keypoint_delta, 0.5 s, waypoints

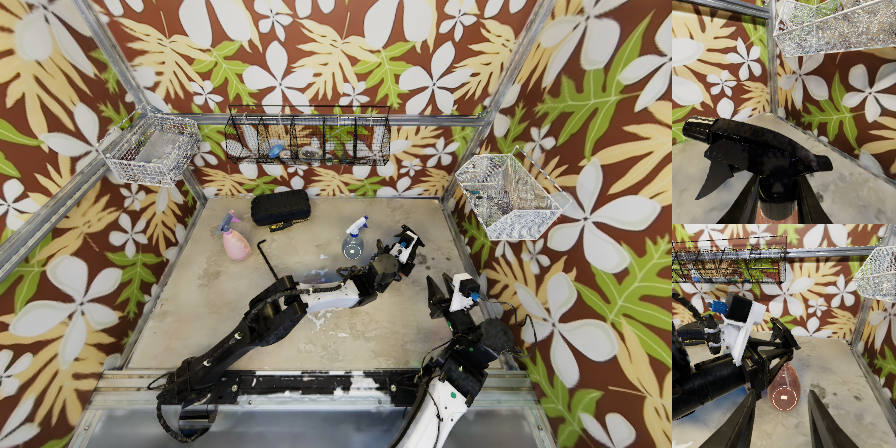R 275 577 274, -18 6 98, 98 1 18, 42. L 245 627 417, 68 3 73, 73 1 -68, 30. Camera 797, 0 78 62, 100 -1 0

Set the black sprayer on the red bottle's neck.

R499500500498499500507499500 L497502503477499521521500481
